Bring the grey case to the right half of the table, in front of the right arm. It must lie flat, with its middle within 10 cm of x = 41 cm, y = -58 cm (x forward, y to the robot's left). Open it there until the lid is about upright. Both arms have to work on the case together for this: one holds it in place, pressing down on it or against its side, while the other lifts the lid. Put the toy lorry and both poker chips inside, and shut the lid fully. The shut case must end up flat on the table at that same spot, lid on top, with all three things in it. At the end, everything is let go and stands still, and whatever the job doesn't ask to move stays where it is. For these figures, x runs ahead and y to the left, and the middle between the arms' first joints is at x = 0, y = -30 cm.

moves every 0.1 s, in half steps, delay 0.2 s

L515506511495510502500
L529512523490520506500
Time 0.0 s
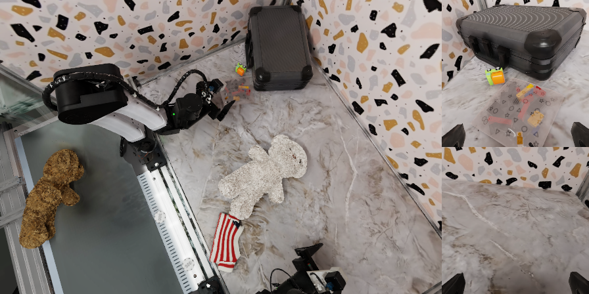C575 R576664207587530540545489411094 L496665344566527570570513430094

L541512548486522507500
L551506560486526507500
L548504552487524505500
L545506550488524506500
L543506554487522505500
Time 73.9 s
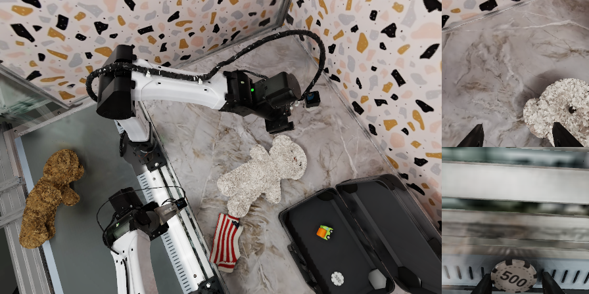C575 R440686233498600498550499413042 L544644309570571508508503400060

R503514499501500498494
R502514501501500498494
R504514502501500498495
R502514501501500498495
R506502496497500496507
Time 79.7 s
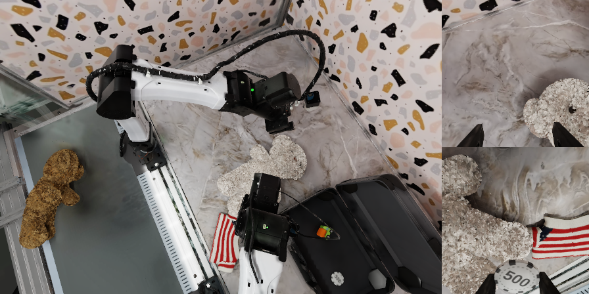C575 R514656239501600503469503405039 L544644309570571508508503400060

R562490486504518500500
R565496480503518499500
R576500476503522499500
R562500481503518499500
R562502481503518499500
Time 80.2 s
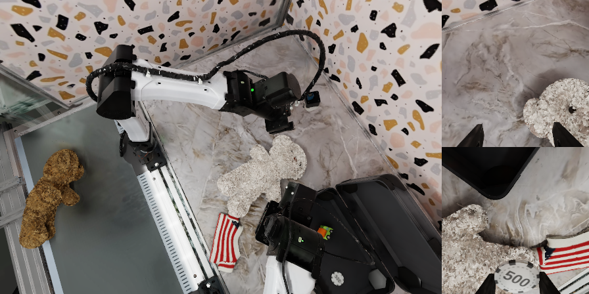C575 R529654235502600504452505412039 L544644309570571508508503400060

R566504478503518499500
R576506472504522500500
R564506477503518499500
R560508476503518499500
R562508472504518500500
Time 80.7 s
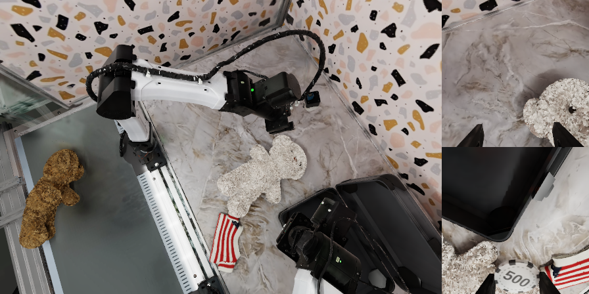C575 R543654227504600505438506422039 L544644309570571508508503400060

R571510463504522500500
R559508470504516502500
R558510472504516502500
R560510471504516500500
R569510462504522500500
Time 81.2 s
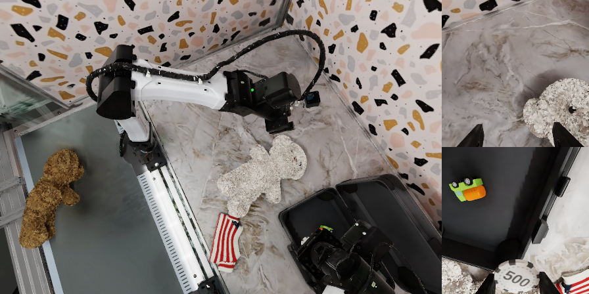C575 R554656220505600505427507431039 L544644309570571508508503400060

R557508470504518500500
R558510472504516500500
R562510472505516498500
R574512467507520499500
R565512471507518499500
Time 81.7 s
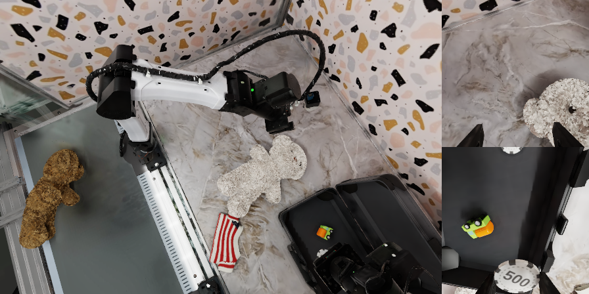C575 R567657211506600504418508444039 L544644309570571508508503400060

R560530480508514497500
R557546487509512495500
R557554492510510494500
R539576497506506496500
R522586500504504500500
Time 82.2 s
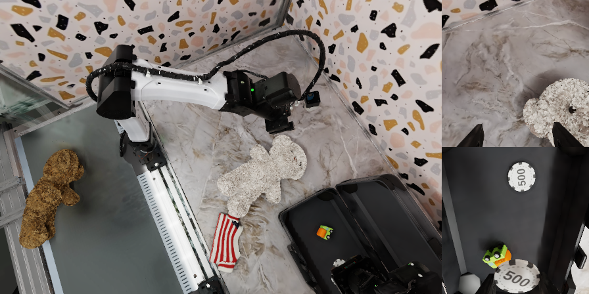C575 R578661205510599506412511454039 L544644309570571508508503400060

R510584507
R507572508
R505558507
R503548508504500500500
R501544507
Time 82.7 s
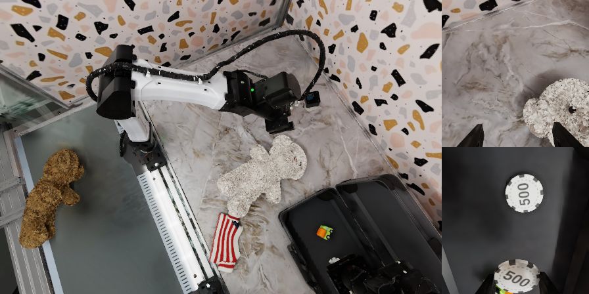C575 R580674204510599505411511455039 L544644309570571508508503400060

R501536507
R496534505502500505500
R494530504502500505500
R490534502501500507500
R487536500501500507500
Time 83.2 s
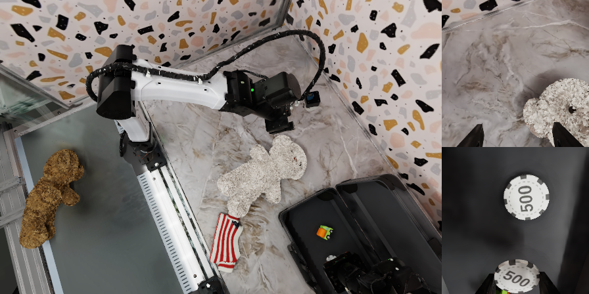C575 R580678204510599505411511455039 L544644309570571508508503400060

R485536499500500509500
R487532500501500507500
R491526500502500505500
R493522501502500505500
R492518503502500505520
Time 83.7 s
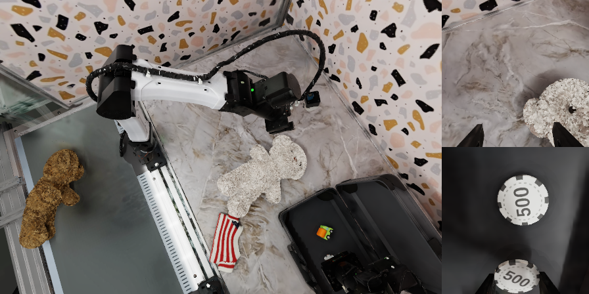C575 R579681203509600505411510455039 L544644309570571508508503400060

R492518503502500505520
R492518503502500505512
R492516503
R492512503
R496504503
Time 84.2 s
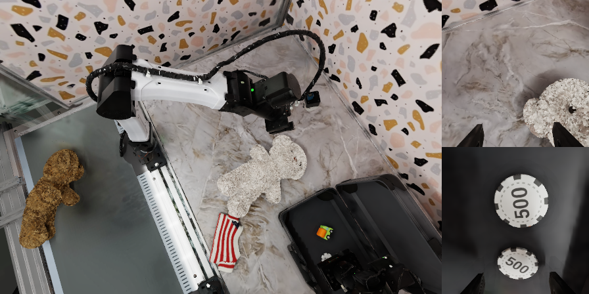C575 R579683204507600505411509455058 L544644309570571508508503400060

hold
hold
hold
hold
R489482495497500505500
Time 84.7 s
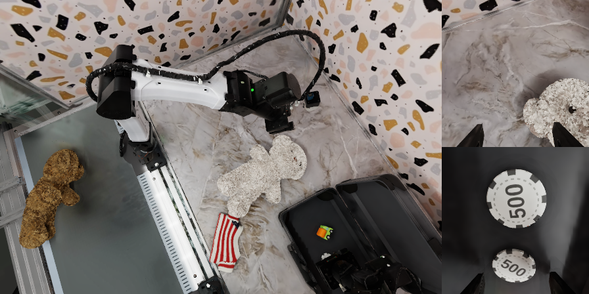C575 R578684204506600506411508455058 L544644309570571508508503400060

R478466490496500509500
R478422490496500509500
R486378493
R501342503504500491535
R506328510509500480535
R504328515514500471519
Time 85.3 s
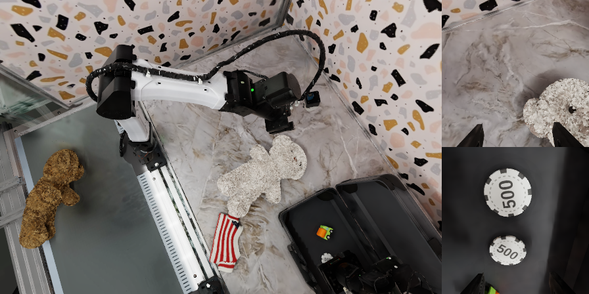C575 R578673204503600504411505455074 L544644309570571508508503400060

R506336520516502466500
R507340523520502463500
R509340531522502459500
R515336534523500456500
R519334535522500453500
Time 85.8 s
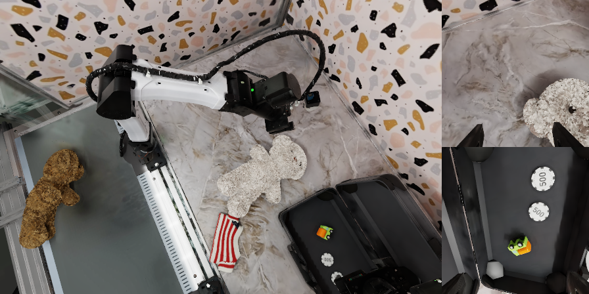C575 R582641208526595516415530458092 L544644309570571508508503400060

R543348545522500453500
R566364552522500455500
R581408552517502464500
R593452551510502474500
R590482548507502481500
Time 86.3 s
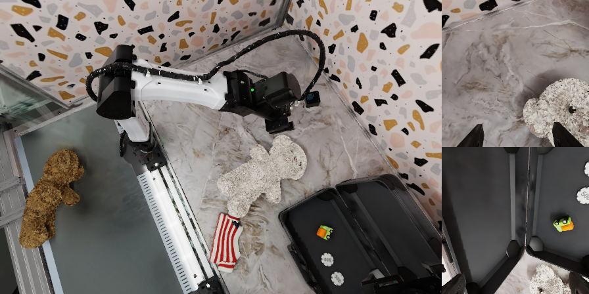C575 R591618216547584527425554462092 L544644309570571508508503400060

R591486546506502483500
R589474545508502479500
R570464534508502479500
R563470530506502483500
R561478529504502487500
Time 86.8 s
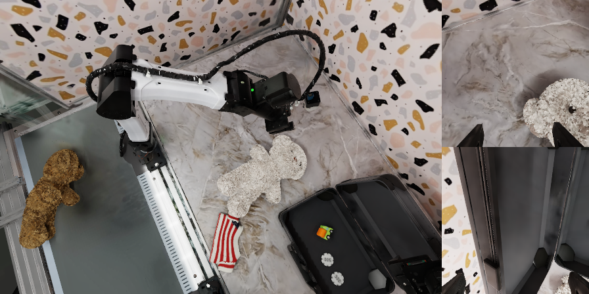C575 R607622225550582529427558464092 L544644309570571508508503400060

R549504523500502496500
R529540514495502506500
R507562503489502515500
R504560502489502515500
R492540494494502508500
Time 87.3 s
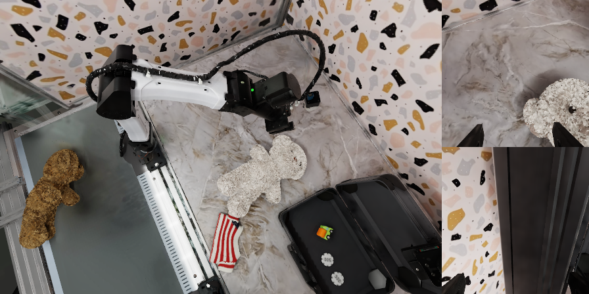C575 R615630228547584527424554463092 L544644309570571508508503400060

R477530489496500505500
R457530484496498509500
R444518482498498513500
R426514474498498514500
R411508464498498513500
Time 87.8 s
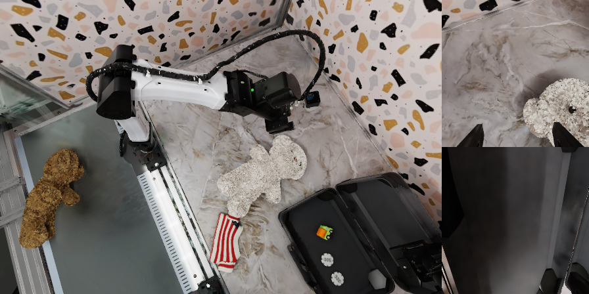C575 R613633226549584524425555462093 L544644309570571508508503400060

R395510456498498513500
R388512451497500512500
R403512458497500512500
R406520460497500510500
R406526460497500510500
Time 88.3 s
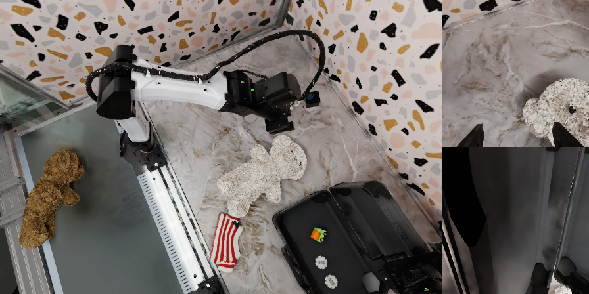C575 R599632220549583526425555463093 L544644309570571508508503400060

R403532458497500510500
R404532459498500508500
R410532461
R430522471
R434526475
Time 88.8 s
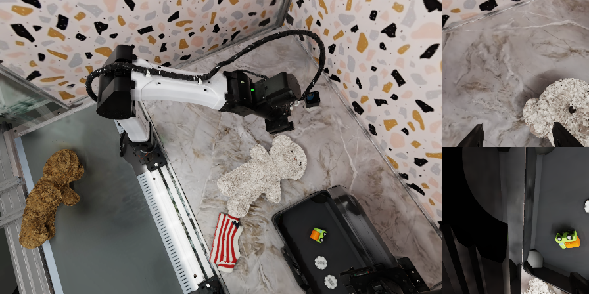C575 R580640211544586524423551462093 L544644309570571508508503400060

R436534476502500496500
R442534477
R442542477
R450548480
R462538486503500495500
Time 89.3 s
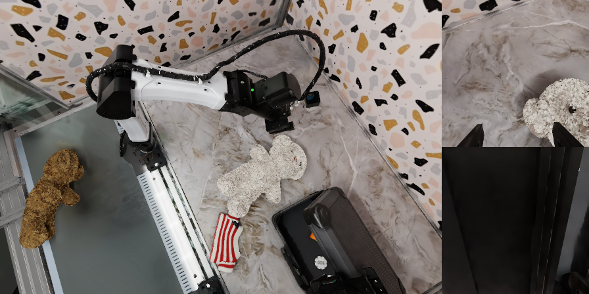C575 R568648205544586525422551462093 L544644309570571508508503400060

R467544486503500495500
R476542491504500491500
R483530494505500489500
R488526497504500491500
R496518503505500489500
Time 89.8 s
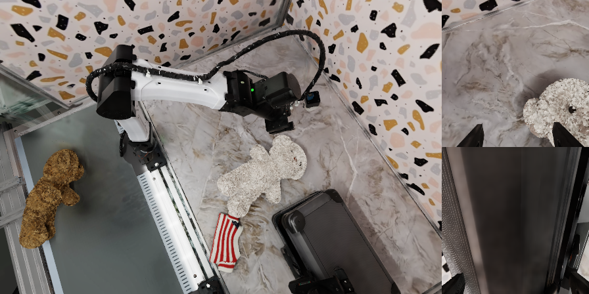C575 R560660201542588524421548461093 L544644309570571508508503400060

R498516504506500487500
R498514504505500489500
R503506504503500490500
R505500504503500490500
R505502504503500490500
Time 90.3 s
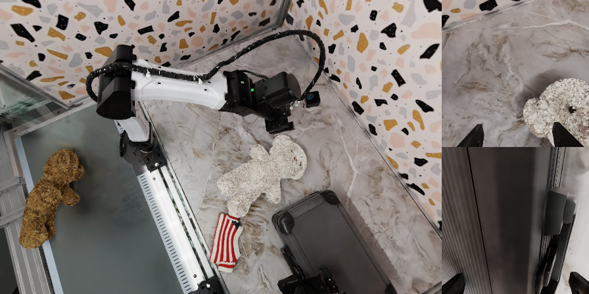C575 R556667200542588524421548462093 L544644309570571508508503400060

R504502502502500492500
R500508500
R498512499
R495516497498500499500
R493518497
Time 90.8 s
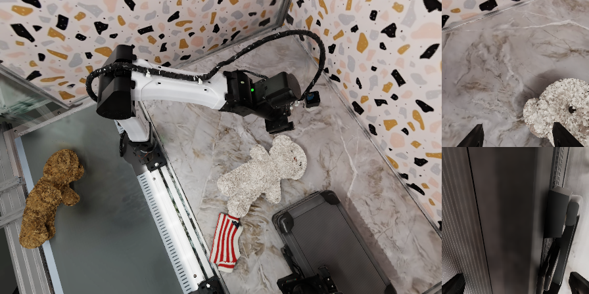C575 R557668200545586526423552463093 L544644309570571508508503400060

R493516497
R491516496
R491516496
R491516496
R491516496
